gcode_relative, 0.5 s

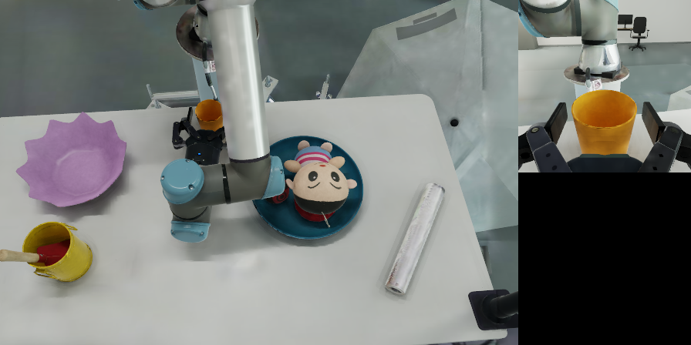R 307 129 67, -94 -34 -5, -34 94 0, 88. Camera 792 470 887, -42 -18 -89, -41 91 1

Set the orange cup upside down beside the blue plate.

G91 G1 X0.0 Y-1.0 Z-10.2 A-0.1 B0.2 C0.0 S47.2
